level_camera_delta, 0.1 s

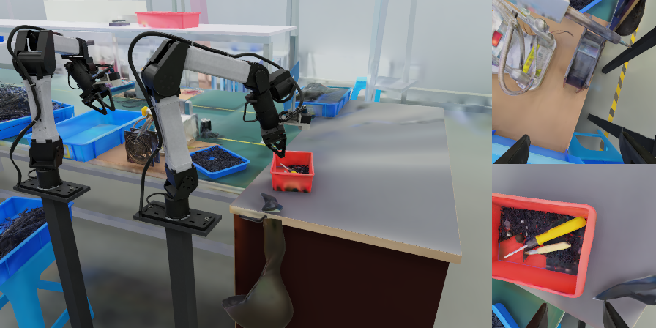R 100 416 1070, 35 93 14, 3 14 -99, 44. L -495 374 1361, 58 81 -14, -6 -13 -99, 75. Camera 556, 0 40 92, 100 0 0

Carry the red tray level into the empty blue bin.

R516531492500518502499 L525516504512539488499
